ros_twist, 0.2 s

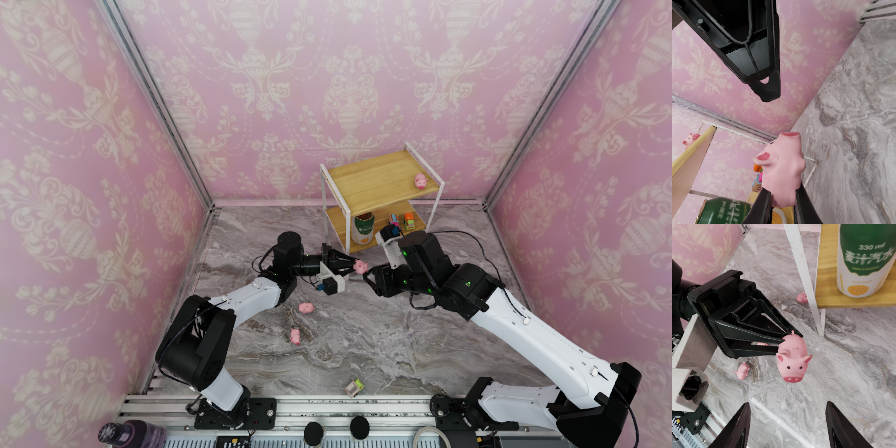R 257 -49 279, 49 55 -68, 48 -82 -32, 55. L 310 -2 235, 7 -99 -8, -47 3 -88, 16. Camera -101 42 906, 63 1 -77, 0 -100 -1

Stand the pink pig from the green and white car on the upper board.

right_twist: {linear: {x: 0.031, y: 0.035, z: -0.029}, angular: {x: 0.02, y: 0.00, z: 0.00}}
right_gripper: {position: 0.055}
left_twist: {linear: {x: 0.000, y: 0.000, z: 0.000}, angular: {x: 0.00, y: 0.00, z: 0.00}}
left_gripper: {position: 0.000}
